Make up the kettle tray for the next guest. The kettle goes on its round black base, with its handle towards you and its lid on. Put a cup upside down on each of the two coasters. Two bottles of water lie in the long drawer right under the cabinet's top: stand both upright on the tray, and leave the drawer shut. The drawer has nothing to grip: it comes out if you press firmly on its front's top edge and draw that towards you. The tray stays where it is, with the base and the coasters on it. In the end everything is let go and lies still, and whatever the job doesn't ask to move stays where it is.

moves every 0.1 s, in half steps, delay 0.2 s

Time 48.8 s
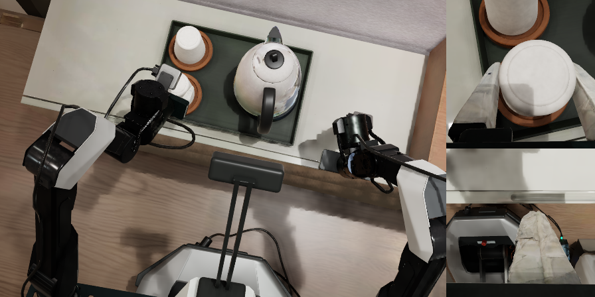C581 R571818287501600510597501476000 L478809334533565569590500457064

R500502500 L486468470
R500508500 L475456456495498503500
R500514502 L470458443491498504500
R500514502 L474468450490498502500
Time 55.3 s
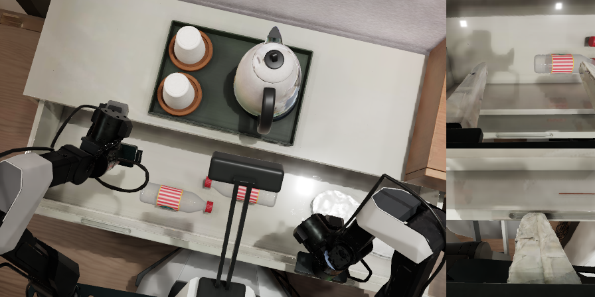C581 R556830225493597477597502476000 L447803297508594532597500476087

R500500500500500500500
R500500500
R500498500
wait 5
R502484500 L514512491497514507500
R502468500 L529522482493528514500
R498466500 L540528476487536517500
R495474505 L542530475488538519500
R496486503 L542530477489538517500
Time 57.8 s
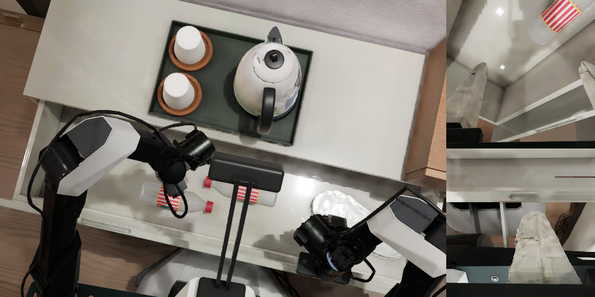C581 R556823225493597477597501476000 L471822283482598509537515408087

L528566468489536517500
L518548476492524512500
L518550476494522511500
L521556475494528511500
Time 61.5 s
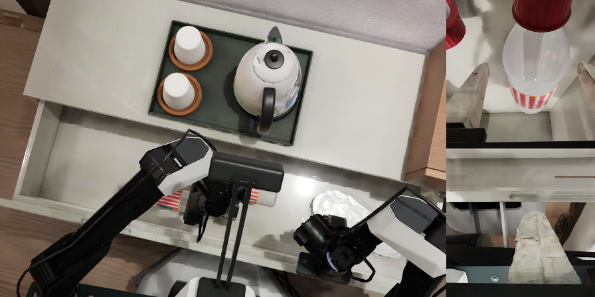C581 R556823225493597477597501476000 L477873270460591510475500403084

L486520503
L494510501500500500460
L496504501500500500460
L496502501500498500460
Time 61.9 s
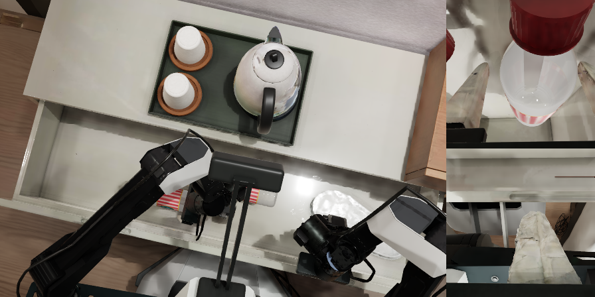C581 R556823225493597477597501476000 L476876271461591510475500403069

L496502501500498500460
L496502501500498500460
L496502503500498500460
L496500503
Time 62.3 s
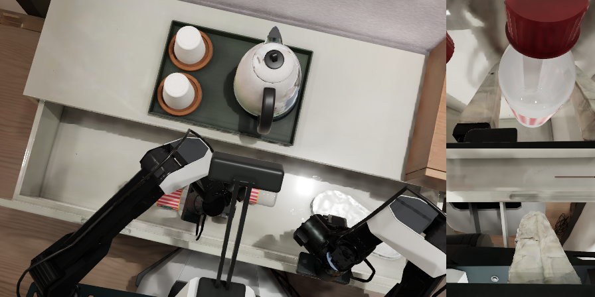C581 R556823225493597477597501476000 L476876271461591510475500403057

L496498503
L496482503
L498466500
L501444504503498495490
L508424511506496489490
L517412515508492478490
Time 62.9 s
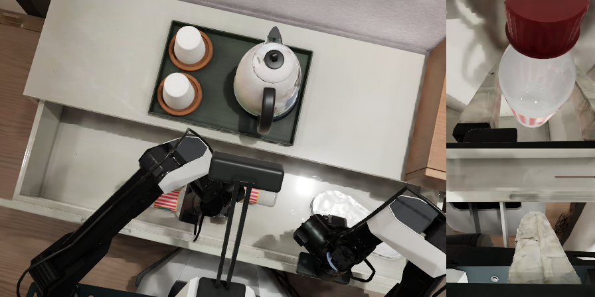C581 R556823225493597477597501476000 L474874270460591509477499403057

L520412516509488472490
L517410521512486467490
L515410522513484465490
L515410522513482465490
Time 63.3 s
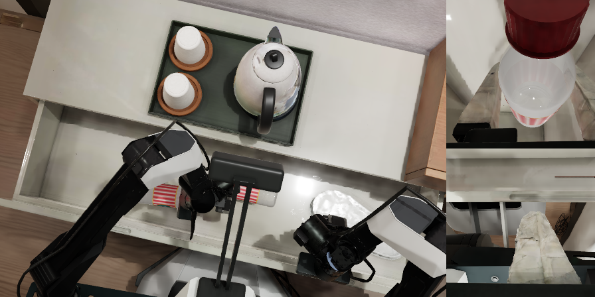C581 R556823225493597477597501476000 L476858273475596511486508401057

L517412521513482465490
L517412521513482465490
L517410521515484462490
L519412523515484462490
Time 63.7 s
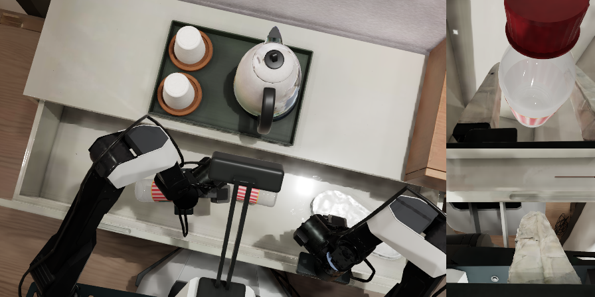C581 R556823225493597477597501476000 L478845276493598516501516401057

L519412523513482463490
L523414524513482463490
L528416525514482460490
L532418526514482460490
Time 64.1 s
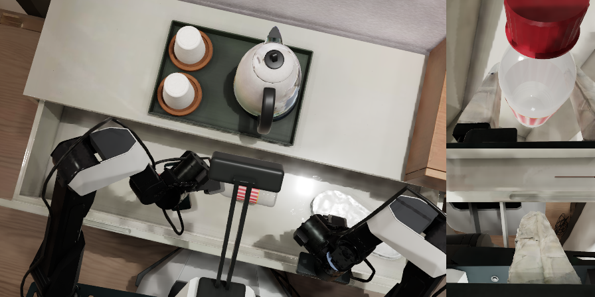C581 R556823225493597477597501476000 L480830280513596524518522404057

L534420528514482460490
L537420529514482460490
L537418529516480460490
L537418529516480458490
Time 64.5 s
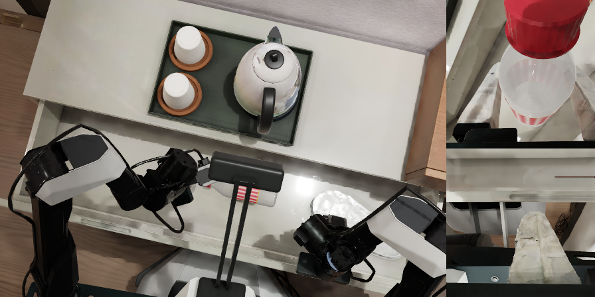C581 R556823225493597477597501476000 L484817284531589535535523409057

L537418529514482458490
L535418532514482460490
L536416536516482458490
L537426550516480458490
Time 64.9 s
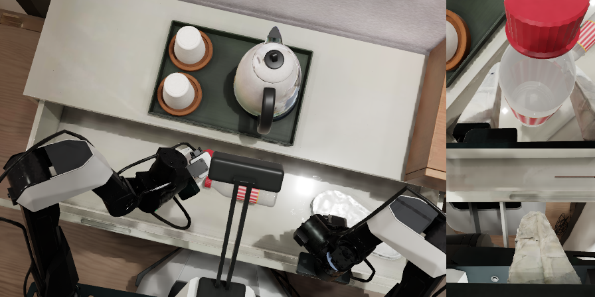C581 R556823225493597477597501476000 L489805289545576547552520417057

L534434565514480458490
L532452575513482463490
L525462585514482469490
L522466579513484473490
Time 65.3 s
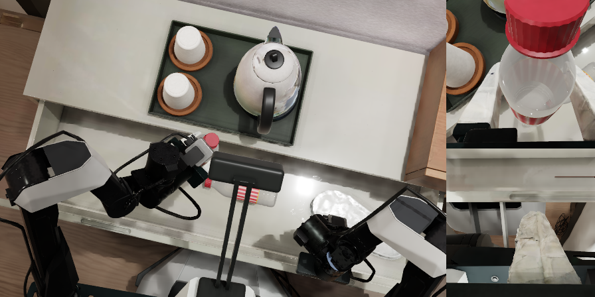C581 R556823225493597477597501476000 L495794298556560558565512425057

L518468580511486475490
L517470584509488476490
L516468587512488477490
L510472588511490482490
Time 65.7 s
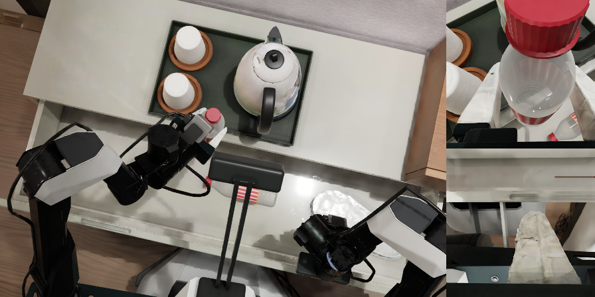C581 R556823225493597477597501476000 L499793311558549565573505432057

L508474590509494486490
L506476591508494488490
L503484585508494490490
L503488573509498492490
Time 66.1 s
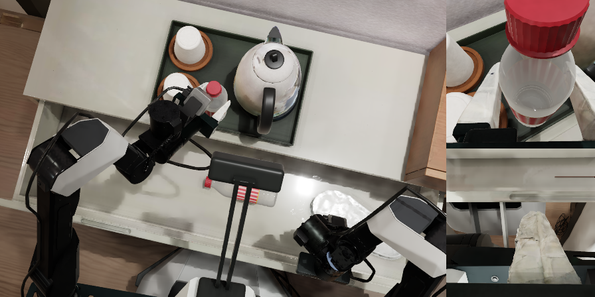C581 R556823225493597477597501476000 L500793328558544569576500435057

L502490561507498493490
L503482546507498493490
L505482536509498492490
L506484529509498492490
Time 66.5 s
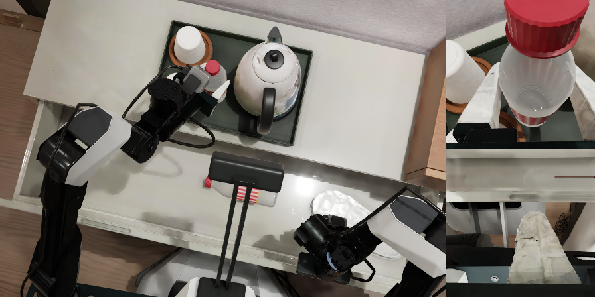C581 R556823225493597477597501476000 L500797338557543569577500436057

L505486525507498494490
L505482524507500494490
L504486520507500494490
L503490516505500495490
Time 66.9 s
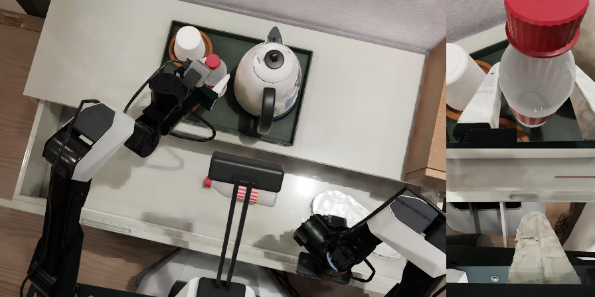C581 R556823225493597477597501476000 L500799340558542570577500436057

L504496511505500495490
L504502509
L504498507
L501496506
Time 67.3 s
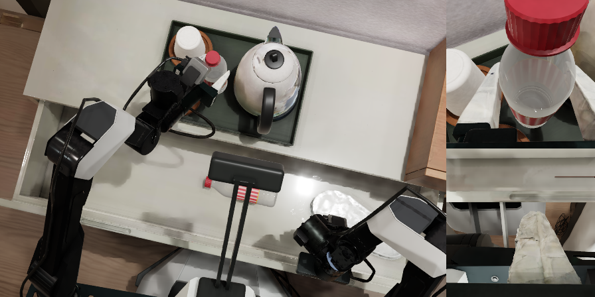C581 R556823225493597477597501476000 L500799342559540571577500436057

L501498504
L501498504
L503498504
L501498504
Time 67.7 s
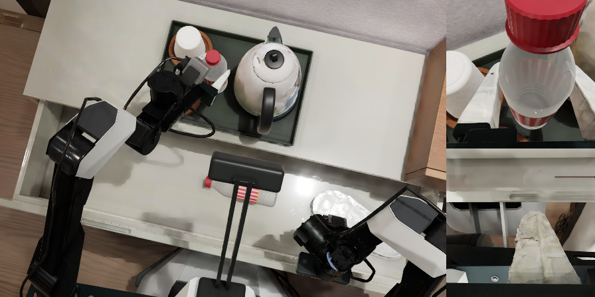C581 R556823225493597477597501476000 L500799343559538571577500436057

hold
hold
hold
hold
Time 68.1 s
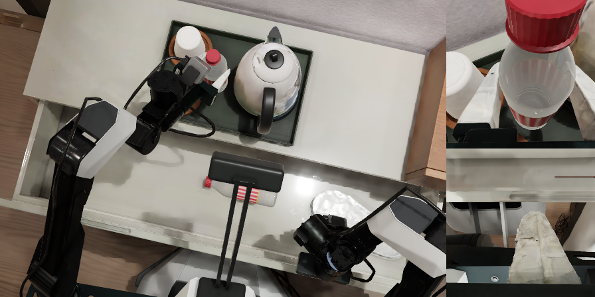C581 R556823225493597477597501476000 L500799343559538571577500436057

L500502500
L499502496500500500521
L497500495498500502521
L481494477495500505517
L469492459491500508500
L460486445487496507500
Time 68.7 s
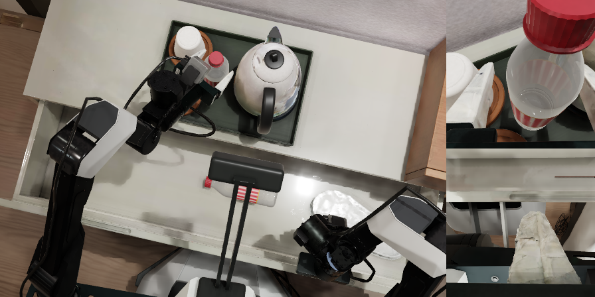C581 R556823225493597477597501476000 L500799343559538571577500436076

L460486435483496506500
L471488437484498503500
L476492433484492499500
L479498425479488496500
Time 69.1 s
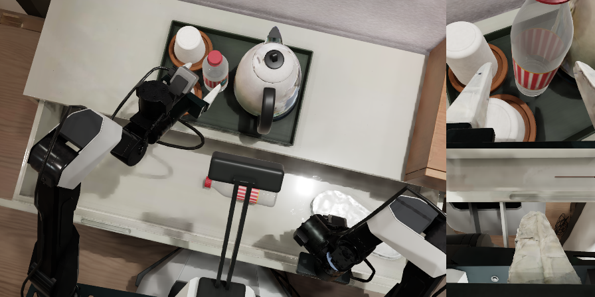C581 R556823225493597477597501476000 L492797334555546570579498439077

L487498435483492497500
L489498437482488493500
L489504425478482490500
L495504436482490493500
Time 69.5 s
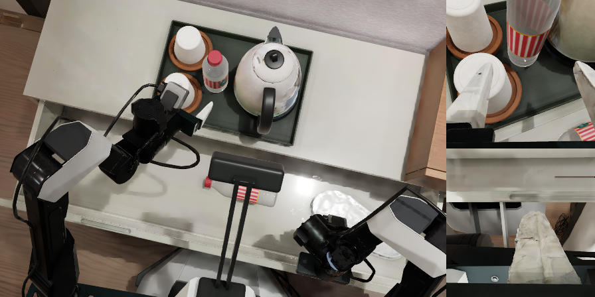C581 R556823225493597477597501476000 L488796323549553569585488448077

L497500437482490491500
L490502429478482490500
L494502440483490495500
L499508443480490494500
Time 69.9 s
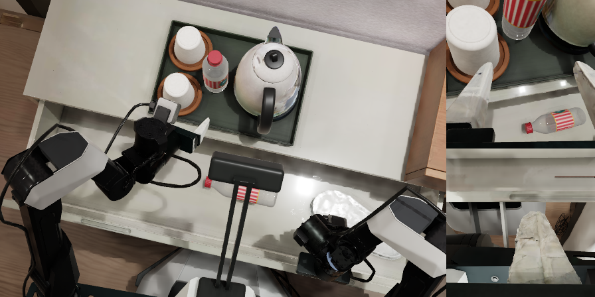C581 R556823225493597477597501476000 L485797310543560567590474465077

L498514439475480489500
L506524438471480490500
L512528447471482490500
L514532458473480489500
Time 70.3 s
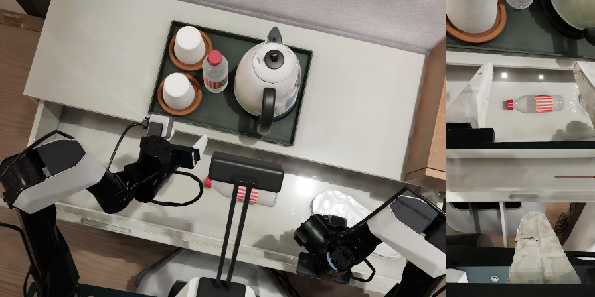C581 R556823225493597477597501476000 L484798301539566564591464481077

L514536460472480491500
L517536462472480491500
L518534466473478489500
L518536466473478489500
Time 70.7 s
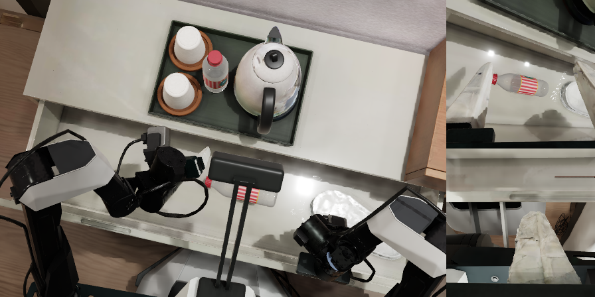C581 R556823225493597477597501476000 L486806293535576555588454509077

L517536464474480491500
L517534464471480490500
L517534464471480490500
L515534464473480489500
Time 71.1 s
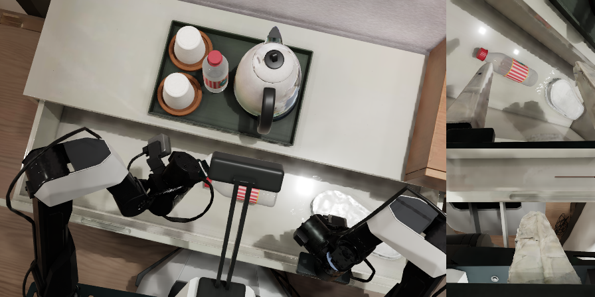C581 R556823225493597477597501476000 L489813287533583546579450535077

L517536464473480489500
L515540464471480490500
L516544468471480490500
L514556477472478491500
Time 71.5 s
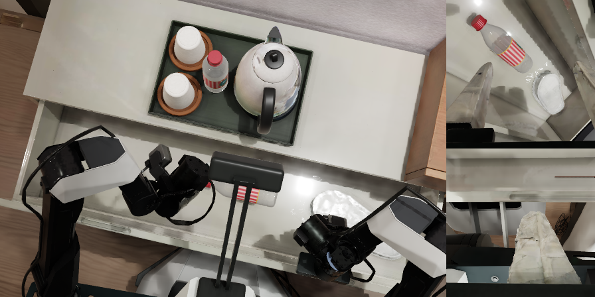C581 R556823225493597477597501476000 L492819282533587536568451555077

L513568483472476491500
L513574491474478491500
L511576496476480491500
L506556499485486495500
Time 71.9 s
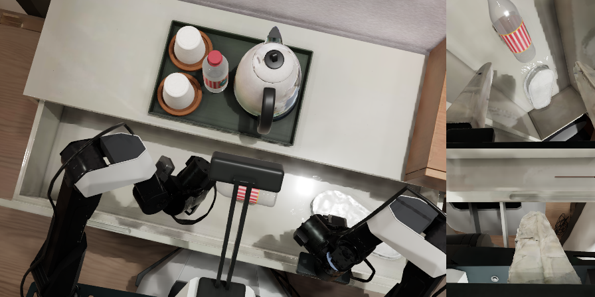C581 R556823225493597477597501476000 L496831277537590523551460576077

L505556497485486495505
L509556496480482492505
L508554498483484495500
L505548495487490497500
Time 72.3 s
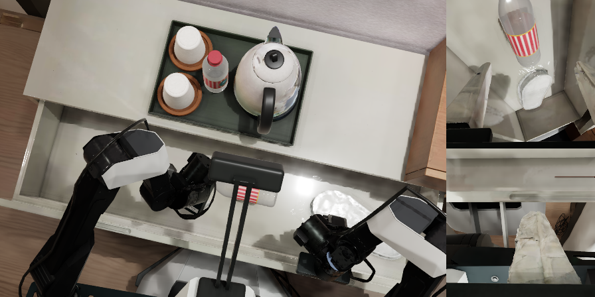C581 R556823225493597477597501476000 L498841277540590517540467586080

L506536499489490496500
L504530497489492498500
L504524497493494497500
L504520497493496497500
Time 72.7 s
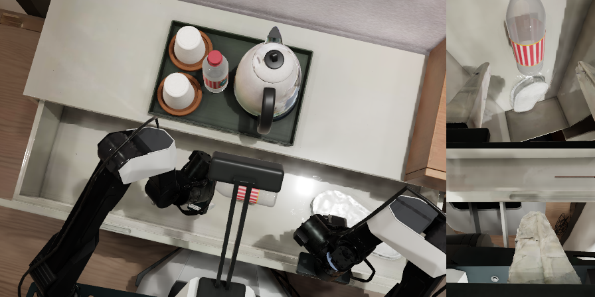C581 R556823225493597477597501476000 L500850277541590512531474592081

L501514496496498499500
L502512498496496499500
L502514498493496497500
L502516498495496497500
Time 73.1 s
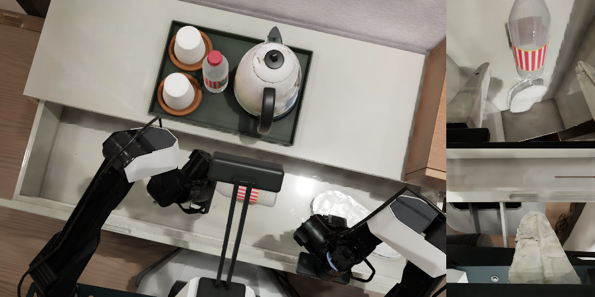C581 R556823225493597477597501476000 L500853277542590510526478594081

L502512500
L501506496
hold
hold
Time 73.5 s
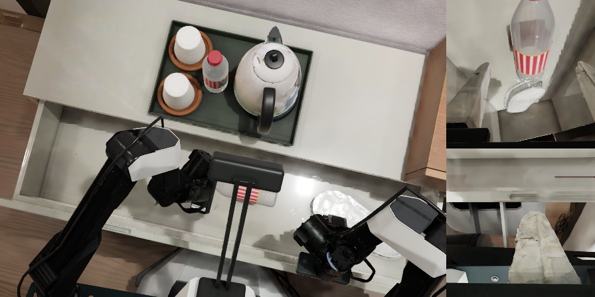C581 R556823225493597477597501476000 L500856277543590509524479595081

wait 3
L513528502
L528554507
L527560505
L526560505498502502500
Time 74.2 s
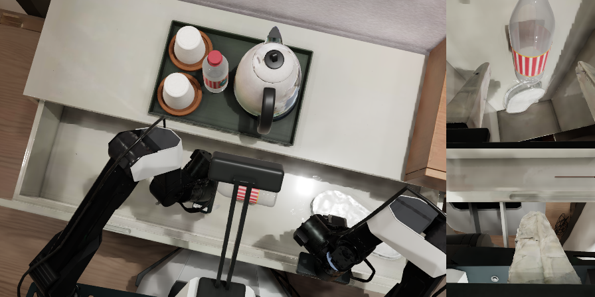C581 R556823225493597477597501476000 L503858278544589509524479595081

L530564506
L522548506
L515540501
L515538501
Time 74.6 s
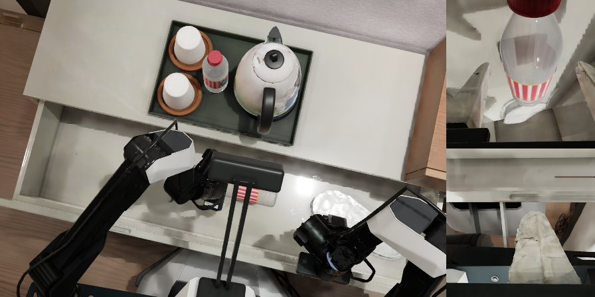C581 R556823225493597477597501476000 L509870279544589509524479595081

L513528505
L504520499
L500510498498502500460
L500502500498502500460
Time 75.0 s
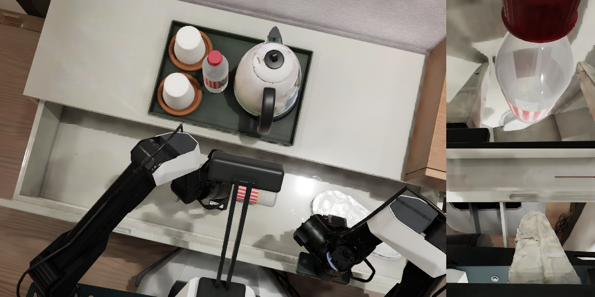C581 R556823225493597477597501476000 L511875280544589509524479595081

L498502498498500502460
L498502500500500502460
L498502500500500502460
L498502498500500502460
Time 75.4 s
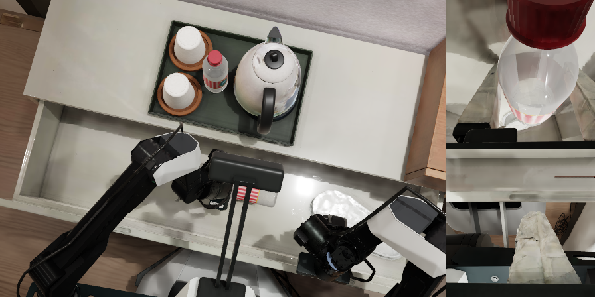C581 R556823225493597477597501476000 L511876280544589507525480595057

L498498500
L498496500
L498482498
L497468496
L498444500504504501490
L506424501510508498490
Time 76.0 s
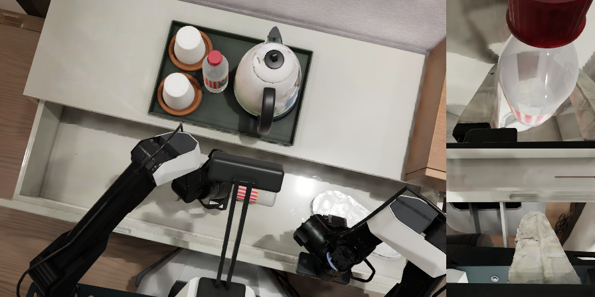C581 R556823225493597477597501476000 L509875280541591507525481595057

L513410503518514498490
L509408502525518503490
L504410501527522505490
L504412499529524504490
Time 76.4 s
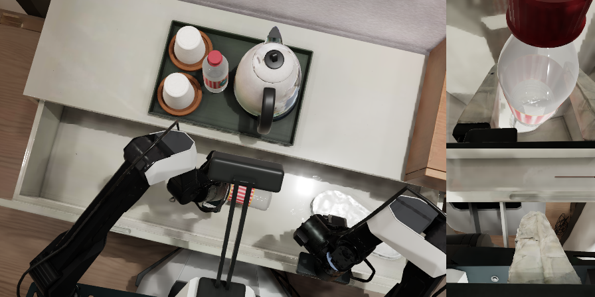C581 R556823225493597477597501476000 L506866279536593511533476591057

L500414498530524506490
L499414496530524506490
L500412498529524504490
L500412498529524504490
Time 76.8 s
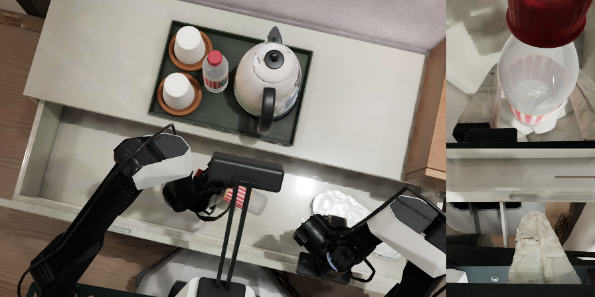C581 R556823225493597477597501476000 L503850278529592525554462575057

L500414498531522504490
L499416496531522504490
R498500498 L498416498529522504490
L496416501529522504490
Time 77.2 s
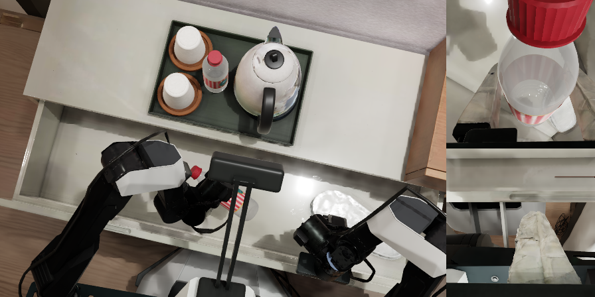C581 R556823225493597477597501476000 L500839277526589537569456558057

R488500490 L495418513529522504490
R478500484 L493422518529522504490
R468506474 L491424528529520504490
R461512467 L492426532529522504490
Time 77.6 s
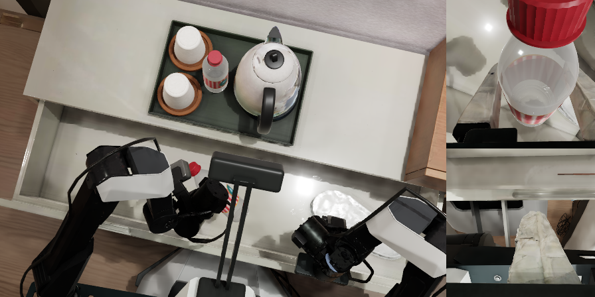C581 R554823224493597477597501475000 L496824279526582551584455531057

R467526470 L489426535529520504490
R477538476 L487426535529518504490
R491542486 L489426535531520504490
R500540490 L487426535531520504490
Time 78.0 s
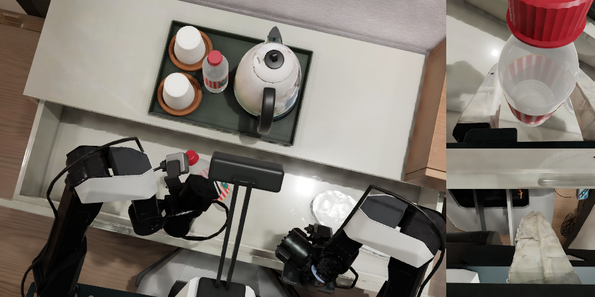C581 R547826220492597478597503475000 L493814284528575560591459509057

R504528499 L485426536529518504490
R507516505 L483426536529518504490
R509506523 L488430543531520502490
R510502539502502500500 L494434548531520504490
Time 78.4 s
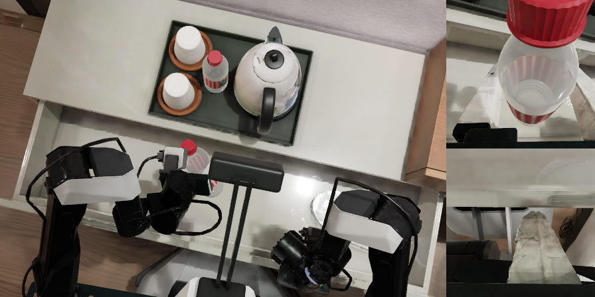C581 R547833219494597477597501477000 L490801290534563570594471481057

R512500561508504498500 L506446558529516504490
R517500572511504496500 L517452566527514501490
R513504573517506494500 L519462555520508498490
R513504585524508495500 L522466557520508498490
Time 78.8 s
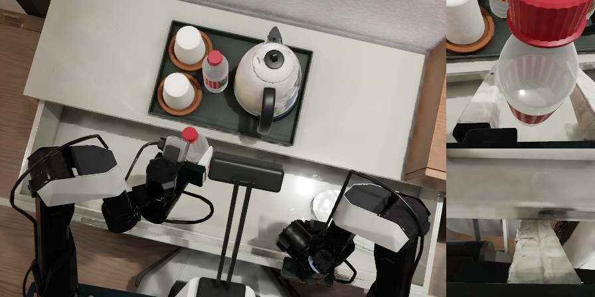C581 R549833224494597475598501480000 L491794299541554574591484461057

R513502585522506496500 L531470563522512500490
R516500580522504496500 L534470569522510500490
R517500582522504496500 L531480563518508500490
R518500586524506495500 L528486558516508499490
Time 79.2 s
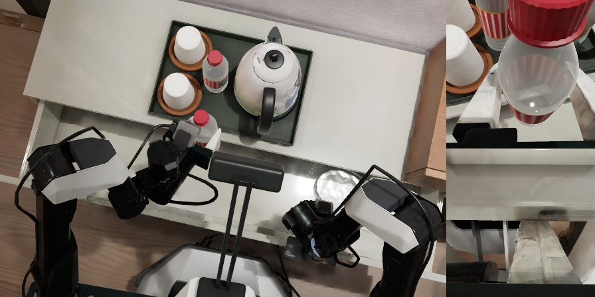C581 R552833237497599486598500478000 L495792308546547575587492452057

R518500588524506495500 L528488556516508499490
R519500592525506495500 L522496547514504497490
R519500592525506495500 L516502540511502494490
R519500592524506495500 L515506534509502494490
